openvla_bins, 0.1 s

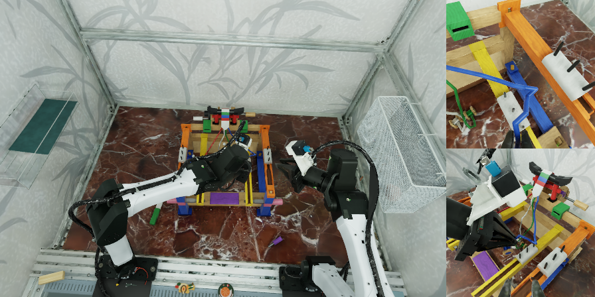R 174 47 786, -69 -31 66, 68 -60 42, 16. L 74 48 899, 47 -18 86, 85 36 -39, 5. Camera 967, 0 -57 -82

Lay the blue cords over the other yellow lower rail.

128 128 128 128 128 128 44 136 130 126 132 132 136 10
